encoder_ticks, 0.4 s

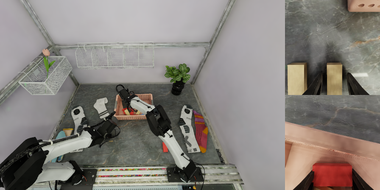R joints 40 145 122 -36 15 23, 495 45 17, 53 11 -84, 21 -98 1, 58. L joints -41 81 34 -21 -13 -38, 236 151 17, 42 -6 -91, -2 -100 6, 43. Camera -50 -63 790, 64 -1 -77, -2 -100 0
2497,3701,3436,1634,2217,2307,58,1582,2969,2434,1813,1896,1614,43

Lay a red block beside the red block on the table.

2498,3691,3449,1604,2215,2302,17,1582,2969,2434,1813,1896,1614,43
